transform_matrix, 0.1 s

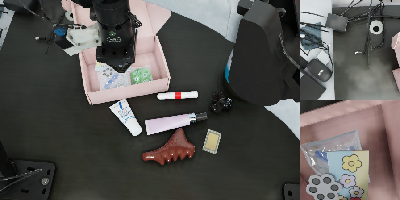R 243 110 52, 0 -1 -100, 100 4 0, 26. L 274 351 297, 46 -1 -89, 0 -100 1, 92. Camera -98 19 556, 46 4 -89, 9 -100 0
right matrix: -0.035 0.999 0.002 0.243 0.999 0.035 -0.008 0.110 -0.008 0.002 -1.000 0.052; gripper: 0.026
left matrix: 0.887 -0.002 0.461 0.274 0.003 -1.000 -0.009 0.351 0.461 0.009 -0.887 0.297; gripper: 0.092

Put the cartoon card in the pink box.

right matrix: -0.042 0.999 -0.005 0.240 0.999 0.042 -0.012 0.109 -0.012 -0.005 -1.000 0.036; gripper: 0.000
left matrix: 0.886 -0.002 0.463 0.274 0.002 -1.000 -0.009 0.351 0.463 0.009 -0.886 0.298
